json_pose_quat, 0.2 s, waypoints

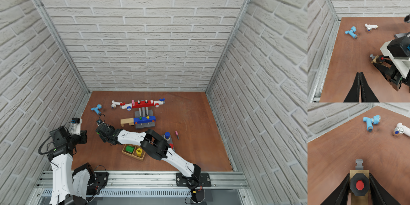R 286 276 56, 54 54 -65, 71 -71 0, 37. L 229 364 157, 77 0 -64, 0 -100 0, 0. Camera -140 -73 889, 64 1 -77, 1 -100 0
{"right": {"position": [0.286, 0.276, 0.056], "rotation": [0.160, -0.839, -0.347, -0.388], "gripper": 0.037}, "left": {"position": [0.229, 0.364, 0.157], "rotation": [0.000, -0.906, 0.001, -0.424], "gripper": 0.000}}

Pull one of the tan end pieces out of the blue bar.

{"right": {"position": [0.285, 0.276, 0.033], "rotation": [0.162, -0.837, -0.351, -0.388], "gripper": 0.000}, "left": {"rotation": [0.000, -0.905, -0.002, -0.426]}}
